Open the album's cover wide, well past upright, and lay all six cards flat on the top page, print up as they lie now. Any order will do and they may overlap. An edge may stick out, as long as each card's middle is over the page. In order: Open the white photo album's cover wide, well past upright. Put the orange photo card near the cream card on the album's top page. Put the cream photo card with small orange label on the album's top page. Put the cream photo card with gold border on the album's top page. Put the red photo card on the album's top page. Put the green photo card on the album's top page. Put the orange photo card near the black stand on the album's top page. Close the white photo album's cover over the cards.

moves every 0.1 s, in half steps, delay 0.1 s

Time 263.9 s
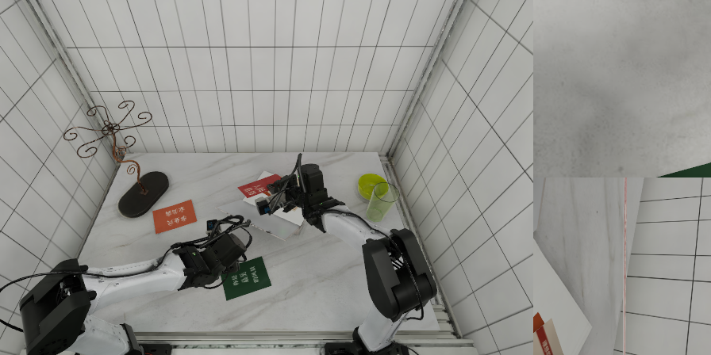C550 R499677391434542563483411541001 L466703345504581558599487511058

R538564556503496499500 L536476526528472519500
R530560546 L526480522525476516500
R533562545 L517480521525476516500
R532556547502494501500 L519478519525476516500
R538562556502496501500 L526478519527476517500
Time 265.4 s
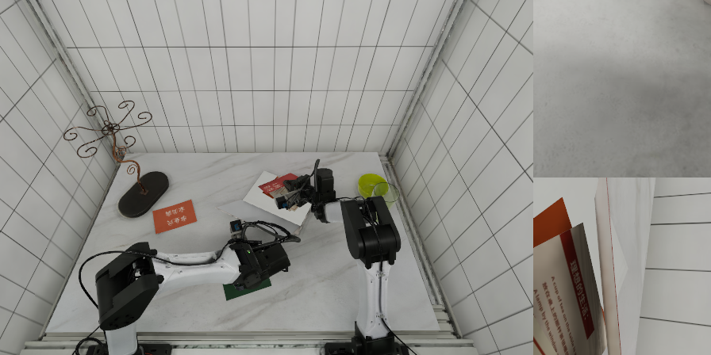C550 R513702415435535568486407535005 L477701348475569568595503531058

R499534497469496489513 L507488507512498500500
R503540488458496484510 L507488507512498500500
R512544470447498479511 L507488507511498502500
R521544454440498478507 L507488507511500502500
R525532435439498477507 L509488508511500502500
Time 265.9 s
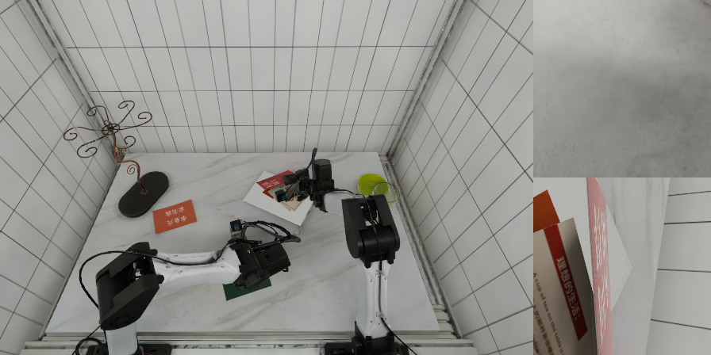C550 R513702417437546562482413546020 L477701348475568568595503532058

R528520428443498477500 L509488508511500502500
R527516429448498481500 L509488508511500502500
R525514435456498483500 L509488508511500502500
R523518443462498485500 L509488508511500502500
R521518449467498488500 L509488508511500502500
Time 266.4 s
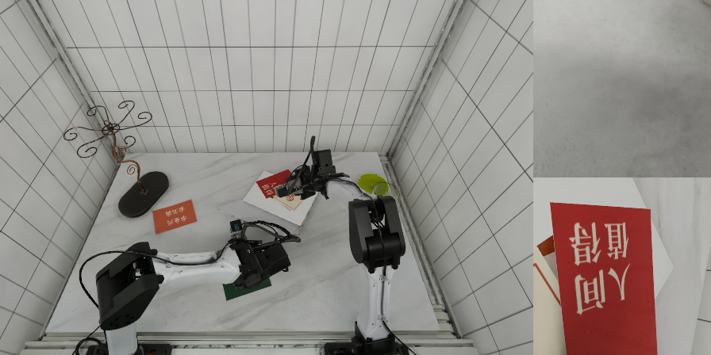C550 R515699411441565549475428565025 L477701348475568569595503532058

R519514455473498490500 L507490507511500502500
R518506462478498490500 L501494506509500501500
R514502464479498491500 L499496504
R514500468483498494500
R514502471483498494500
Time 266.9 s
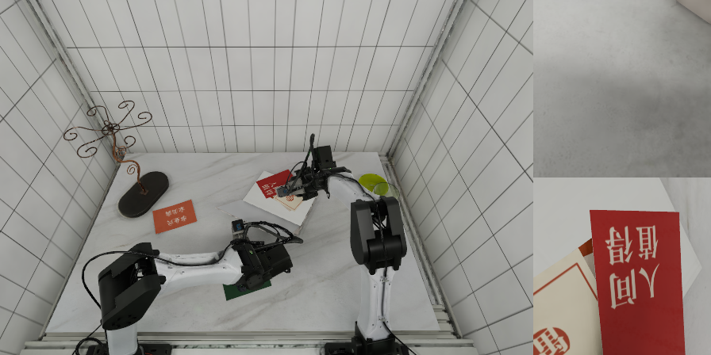C550 R517698407444572542472436572025 L478700349474565571595504531058

R514504471484498495500
R512508474487498494500
R511512476489498495500
R510512478489498495500
R510510480491498496500
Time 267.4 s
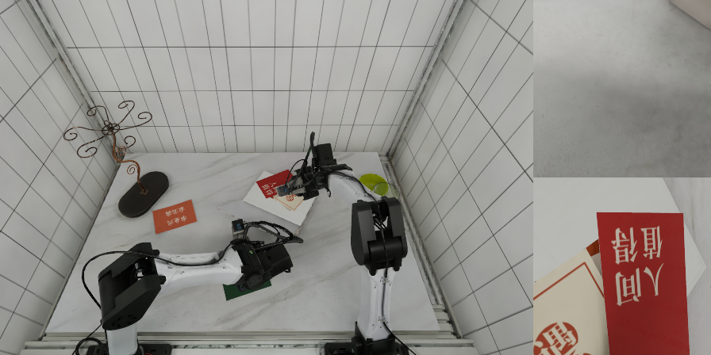C550 R517697405445574539472439574025 L478700349474565572595503531058

R510510480491498496500 L497502498
R509508482492498497500
R509508482492498497500
R508508484492498497500
R509508482492498497500
R509508482492498497500
R509510482492498497500
R509510482492496497500
R508510484492496497500
R506510483492496497500
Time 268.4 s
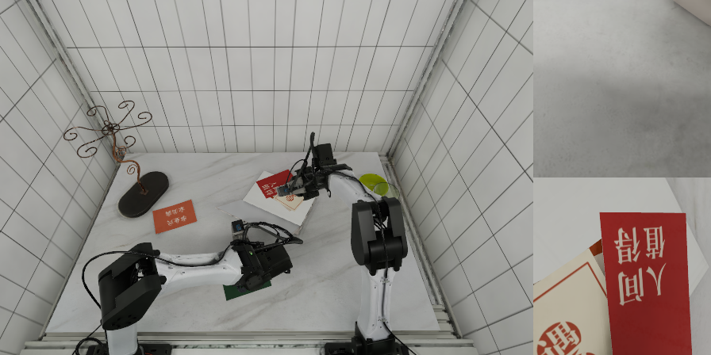C550 R517697405445574539471440574025 L477700349474564572595503531058

R506510483491498496500
R506510483491498496500
R509510482492498497500
R509512482492498497500
R509512482491498496500
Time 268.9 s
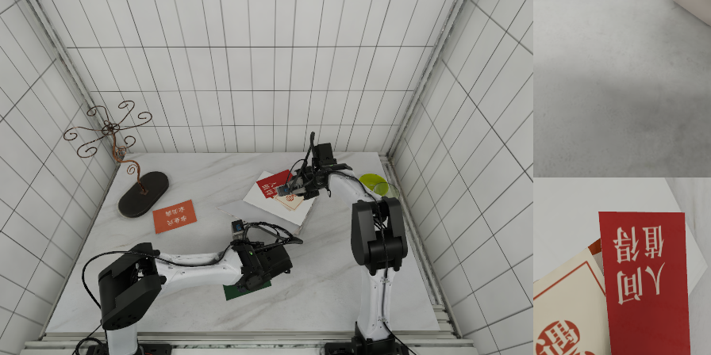C550 R517697405445574539471440574025 L477700349474564572595503531058

R509512482492498497500
R509512482492498497500
R509512482492498497500
R508512481492498497500
R509512482492498497500
R506512483492498497500
R506514483491498499500
R506514483491498499500
R505514482491498499500 L500522500500500500487
R504512483492498497500 L500544500501500498487
R504514483491498499500 L502568501501500498478
R506512483492498497500 L506584502502500497485
R505512484492498497500 L509582504501500498491
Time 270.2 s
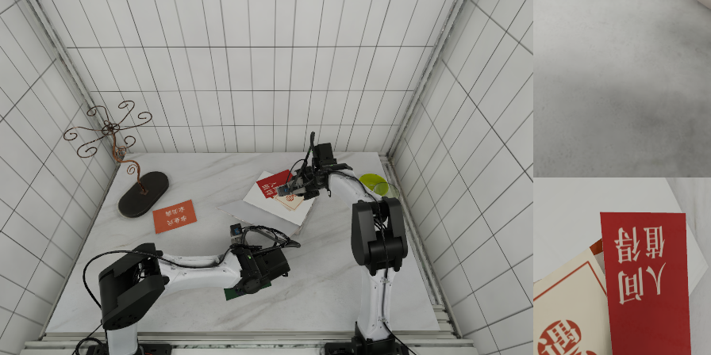C550 R517697405446574539471440574025 L476705349475564572595502532035

R504512483492498497500 L509570504
R506512483489498498500 L511550505
R508510481488500500500 L509540504
R511508472478508500500 L503544499497500501500
R511502464470516502500 L499550494493500503500
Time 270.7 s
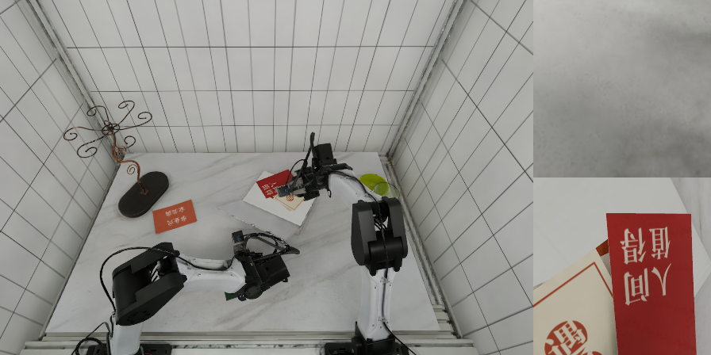C550 R518697404446575538471441576025 L477714349476564573595500532030

R515498455460526503500 L499550487491500503500
R518492450455532504500 L500548481489500502500
R520492444449538505500 L504540472489502502500
R520496439446540506500 L509534465489502502500
R521500435445540504500 L510532459489502502500
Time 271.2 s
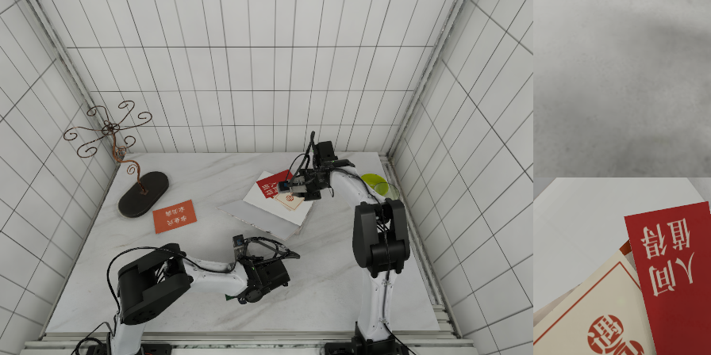C550 R519695398449580531485456589025 L478718347476565572595500531030

R521500430443540503500 L509532453489500502500
R522498414447538501500 L506532454489498502500
R521496399452536500500 L505534456488498504500
R520498403460530500500 L502534463488496504500
R520504396463528498505 L503534466488496504500
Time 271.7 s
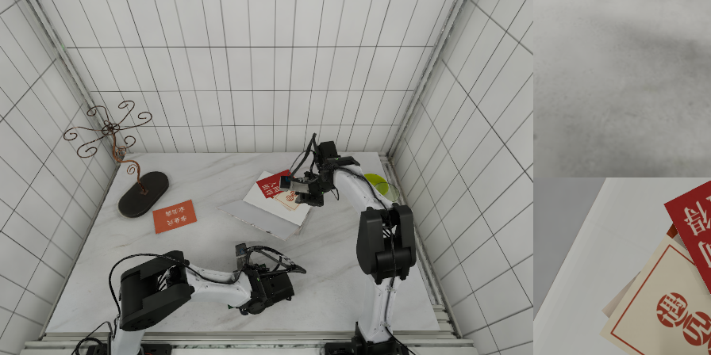C550 R522691387453585522506478597025 L481717341478564573595499530030

R519512398464526496505 L501534465488496504500
R519518386463526495500 L502534463487498506500
R512514408470520495500 L502534468487498506500
R511512407470520495500 L501534469487498506500
R513514403470522495500 L500534467487498506500
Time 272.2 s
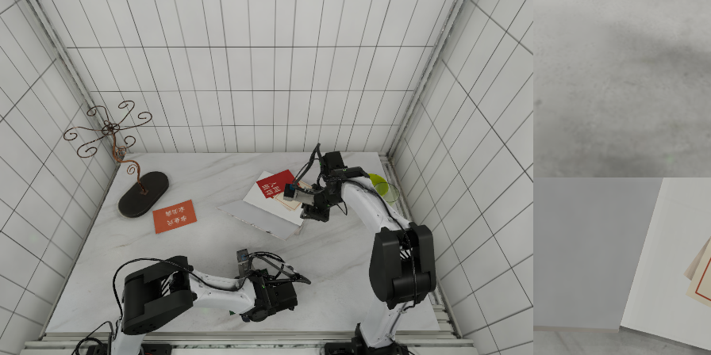C550 R525689372457588518521490597030 L482717337478564574595498531030

R515516388466524494500 L502534463487498506500
R513514406470518495500 L500534467487498506500
R512512408470520495500 L499534468487498506500
R514516402468520494500 L499534468487496506500
R515518386464524493500 L501534465487498506500
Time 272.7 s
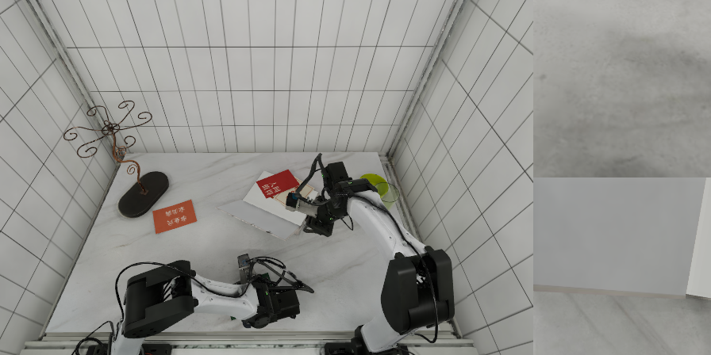C550 R527687358459590516532498595030 L483717333478564574595497531030

R513514406468518494500 L500534467487498506500
R506514406468524491500 L500534464487498506500
R501520400466530490500 L502534461487496506500
R498524403466528490500 L501534462487496506500
R487524410465536487500 L502534461487496506500
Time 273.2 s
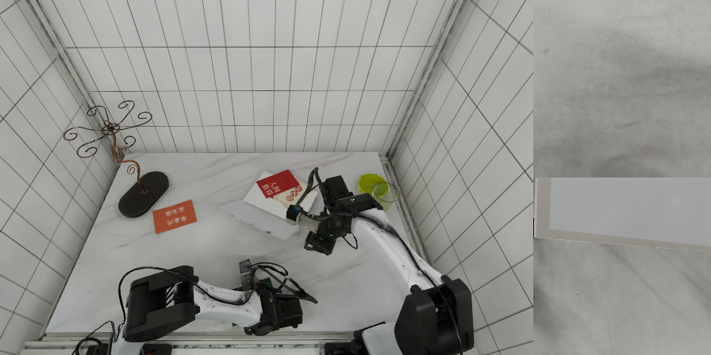C550 R526686342463592511544507590030 L485717329479564574595497530030

R474528423466546483500 L500532460487496506500
R460538422464552479500 L495514471488496507500
R462538423463560476500 L492496483490496508500
R465536429464564474500 L483468494493498510500
R467536433468566472500 L480440501498502511500
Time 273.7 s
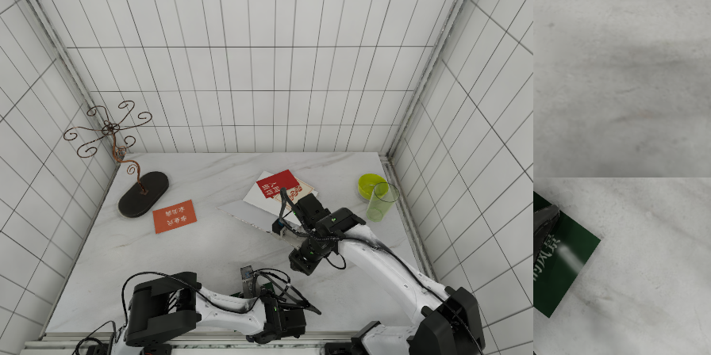C550 R516687329470595506562515577030 L486717325478565573595497531030

R486534452473552475500 L483444501498502506500
R488532459476550475500 L473446480499514504491
R483526460478550476500 L459460457500526507491
R482522465481542478500 L456474454500528512495
R486522467483536479500 L465476448501534510491
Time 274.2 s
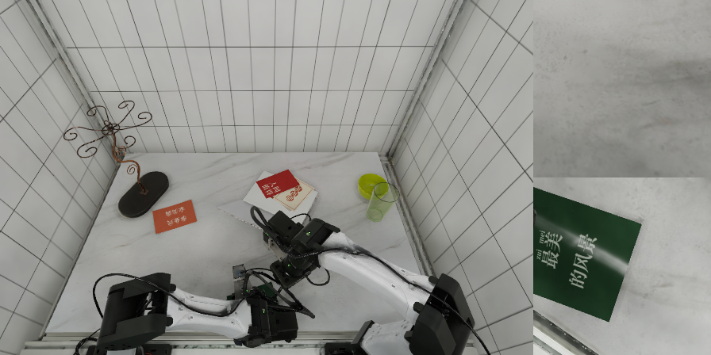C550 R507690319480598501582517555030 L480707321483565574597498524022

R494520472484534480500 L468480446503538507492
R501518477486526481500 L471486453502534508500
R508516484488518482500 L478480457501540506494
R514516490491512485500 L486478462501544506494
R517516492493506486500 L477478459503550507500
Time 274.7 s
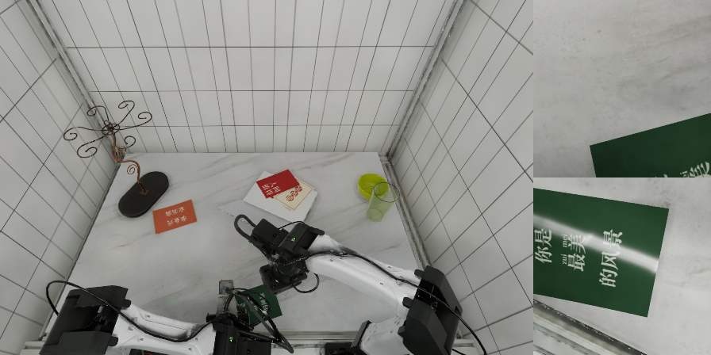C550 R503691316482598498590517541030 L473703310500564577600498501009

R517516492493502486500 L481478456503548507500
R517516492493502486500 L484482466503540507500
R517516492493500486500 L486488474503532509500
R517516492493500486500 L484494480503526509500
R517516492493500486500 L485496483503522509500
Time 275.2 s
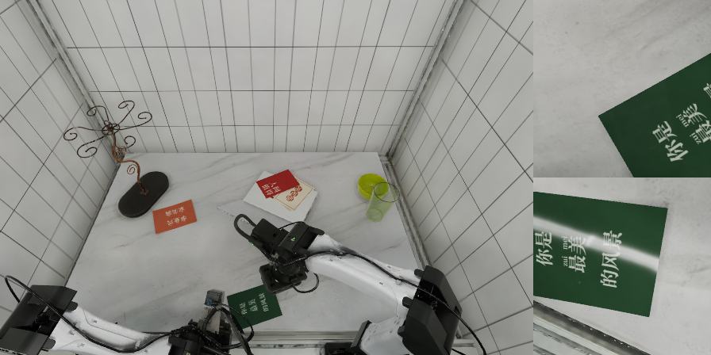C550 R503691316482598498591517539030 L469699302521564574597498475007

R516516494493500486500 L485498486505518508500
R516516494494500487500 L487498487505516508500
R516516494494500487500 L486498488503514509500
R516516494494500487500 L490498493503510509500
R517516492493500486500 L487498494503510509500
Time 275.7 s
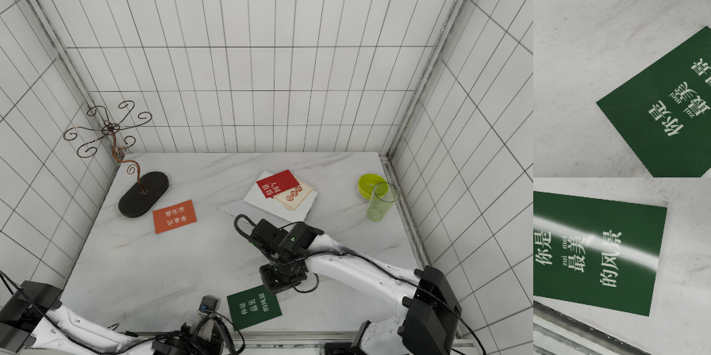C550 R503691316483598498591517539030 L467698299528563572594498465007

R517516492493500486500 L486500493503512509500
R514514493494500487500 L487500494503510509500
R513510494497500491500 L491500499505506508500
R510508495497500491500 L494502501503504509500
R510508495497500491500 L494504501503502509500
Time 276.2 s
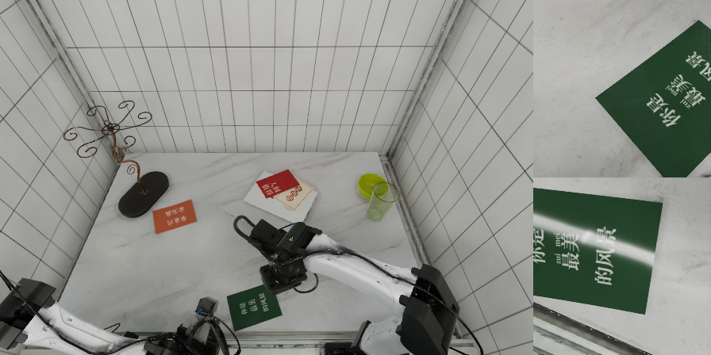C550 R504692316485599497591515539030 L466697297531563571592498461007

R510508495497500491500 L494504501503502509500
R510508495497500491500 L496504502503502507500
R510508495497500491500 L496504502503502507500
R510508495495498492500 L496504502503502507500
R510508495495498492500 L497504501503502507500
R510508495495498492500 L497504501503502507500
R510508495495500492500 L497504501503502507500
R510508495495498492500 L496502502503502507500
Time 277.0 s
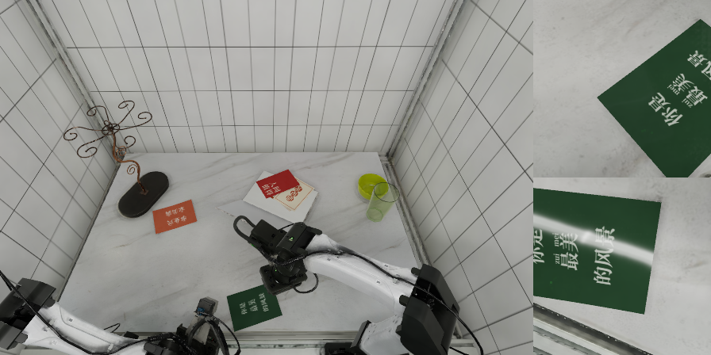C550 R504692316485599497591515538030 L465697297531563571592499461007

R508508495495498492500 L496504502503502507500
R507508497497500493500 L496504502503502507500
R507506497497500493500 L496504502503502507500
R507506497499498494500 L496504502503502507500
R507506497499498494500 L497504501503502507500
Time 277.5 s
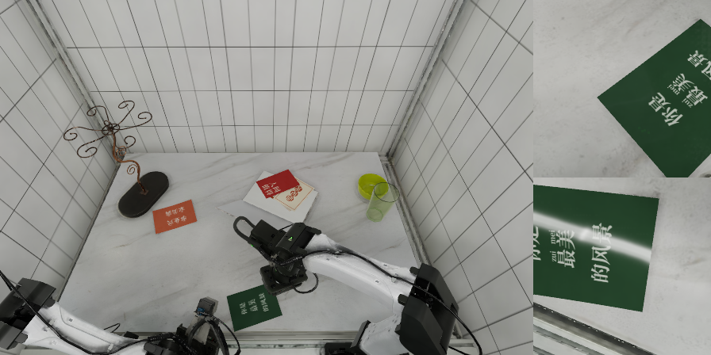C550 R504692315486599496591514538030 L465697297531563571592499461007

R507506497499498494500 L496502502503502507500
R507506497499500494500 L499502502
R507506497
R507506497
R505504496
